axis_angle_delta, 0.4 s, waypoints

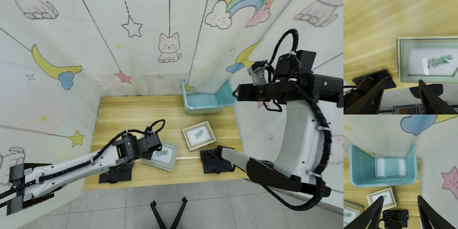R 272 -359 309, 46 -1 -89, -3 -100 0, 67. L 62 124 117, 0 2 -100, -35 -94 -2, 68. Camera 46 -1 722, 33 -6 -94, -7 -100 4

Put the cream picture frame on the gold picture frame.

right position: 0.0 0.0 0.0; gripper: 6.8
left position: -0.4 -1.0 -6.0; rotation: -0.46 0.14 0.88 0.7; gripper: 6.8
